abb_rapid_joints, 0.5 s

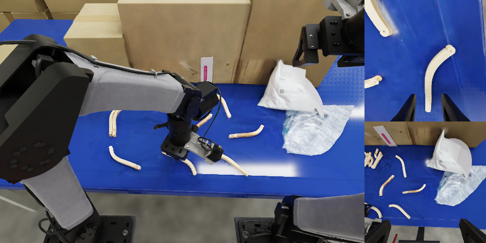R joints -13 76 98 -85 -7 -11, 273 -271 311, 46 3 -89, 1 -100 -3, 92. L joints -47 100 63 -52 1 67, 205 16 38, 0 0 -100, -92 40 0, 36. Camera -75 3 562, 60 1 -80, 1 -100 -1
T_ROB_R: MoveAbsJ [-13.3,76.1,98.0,-84.5,-6.7,-11.5], vmax, fine, tool0;
T_ROB_R: g_MoveTo 92.0;
T_ROB_L: MoveAbsJ [-47.2,100.0,62.7,-52.1,0.6,66.5], vmax, fine, tool0;
T_ROB_L: g_MoveTo 36.3;

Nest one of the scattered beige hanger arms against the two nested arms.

T_ROB_L: MoveAbsJ [-48.0,100.5,63.5,-53.2,0.3,67.5], vmax, fine, tool0;
T_ROB_L: g_MoveTo 35.7;
